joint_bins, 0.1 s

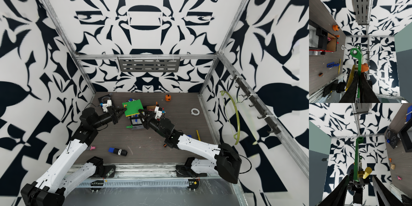R joints 54 69 41 33 3 94, 251 27 328, 63 77 7, -1 9 -100, 52. L joints -16 51 45 -1 38 -83, 266 119 346, 59 -81 -8, 0 -10 99, 6. Camera -129 -46 891, 63 -2 -77, -1 -100 1

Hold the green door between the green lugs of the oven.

128 128 128 128 128 128 145 128 128 128 127 128 129 0
